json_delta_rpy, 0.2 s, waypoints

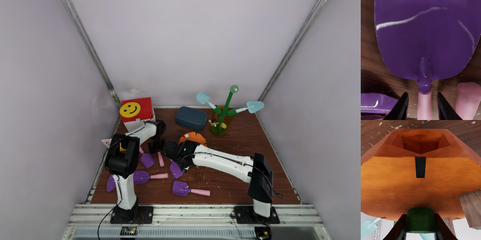R 294 3 165, 70 -27 -65, 36 93 0, 32. L 322 209 21, -15 -1 -99, 32 -95 -4, 42. Camera -49 63 800, 64 1 -77, 0 -100 -1

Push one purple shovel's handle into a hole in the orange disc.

{"right": {"position": {"x": -0.2, "y": -0.8, "z": -0.1}, "rotation": {"roll": 0.2, "pitch": 0.3, "yaw": -0.2}, "grip": 0.00}, "left": {"position": {"x": 2.5, "y": -1.2, "z": -4.3}, "rotation": {"roll": 0.7, "pitch": -0.4, "yaw": -0.1}}}
